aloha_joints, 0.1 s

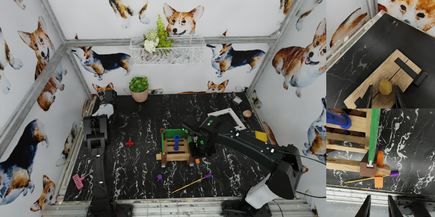R joints 46 90 80 -78 1 39, 195 -104 159, 3 0 -100, 13 -99 0, 26. L joints 6 143 111 -18 -23 -23, 609 427 31, 55 45 -70, 60 -80 -3, 32. Camera -130 61 891, 64 -1 -76, -3 -100 -1
[0.106, 2.493, 1.935, -0.317, -0.399, -0.404, 0.34, 0.808, 1.573, 1.398, -1.365, 0.018, 0.680, 0.28]

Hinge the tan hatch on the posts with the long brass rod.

[0.115, 2.518, 1.966, -0.298, -0.379, -0.384, 0.34, 0.808, 1.573, 1.398, -1.365, 0.018, 0.680, 0.27]
